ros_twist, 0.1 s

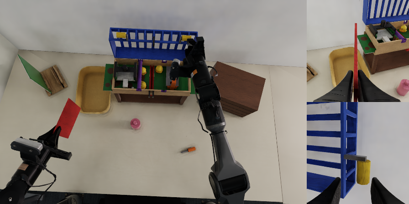R 592 -132 374, 93 17 -33, 33 0 94, 36. L 275 290 333, 88 -21 -42, -23 -97 0, 4. Camera 195 -3 1002, 28 -2 -96, 5 -100 3

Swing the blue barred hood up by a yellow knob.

right_twist: {linear: {x: -0.014, y: -0.006, z: 0.008}, angular: {x: 0.15, y: 0.04, z: -0.04}}
right_gripper: {position: 0.036}
left_twist: {linear: {x: 0.000, y: 0.000, z: 0.000}, angular: {x: 0.00, y: 0.00, z: 0.00}}
left_gripper: {position: 0.000}
